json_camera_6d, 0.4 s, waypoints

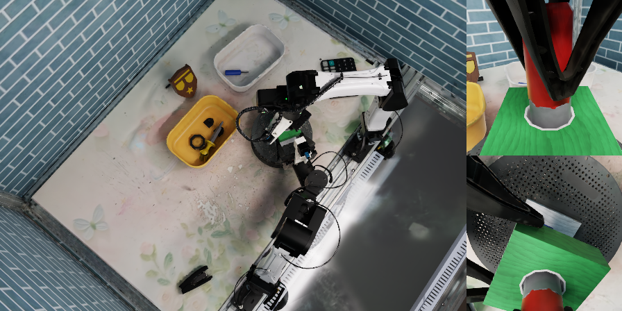R 161 -100 1303, 0 26 96, -74 -65 18, 26. L 172 -58 1347, -37 -90 25, 93 -36 10, 72. Camera 1417, 0 -27 -96
{"right": {"position": [0.161, -0.100, 1.303], "rotation": [-0.669, 0.718, -0.194, -0.743, -0.645, 0.177], "gripper": 0.026}, "left": {"position": [0.172, -0.058, 1.347], "rotation": [0.001, -0.266, -0.964, 0.930, -0.355, 0.099], "gripper": 0.072}}

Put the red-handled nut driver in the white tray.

{"right": {"position": [0.161, -0.101, 1.299], "rotation": [-0.668, 0.718, -0.194, -0.744, -0.645, 0.176], "gripper": 0.000}, "left": {"position": [0.170, -0.047, 1.374], "rotation": [0.073, -0.378, -0.923, 0.925, -0.319, 0.204], "gripper": 0.031}}
